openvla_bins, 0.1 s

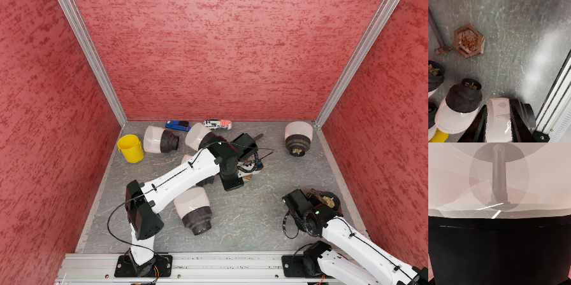R 430 222 771, 78 -18 60, -57 -62 54, 77. L 66 142 746, 17 47 87, 28 82 -50, 31. Camera 882, 1 -62 -78

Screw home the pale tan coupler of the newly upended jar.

132 129 127 129 132 133 157 128 128 128 123 117 109 85
